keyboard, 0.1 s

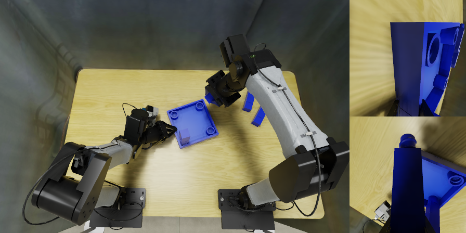R 121 613 287, -30 95 10, 59 27 -76, 29. L -9 758 211, 75 58 32, 55 -81 20, 23. Camera 781, 0 94 33, 100 0 0

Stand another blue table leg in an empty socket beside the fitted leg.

R> a10 r1 s1 k2 e2 j2 x29 L> r1 x1
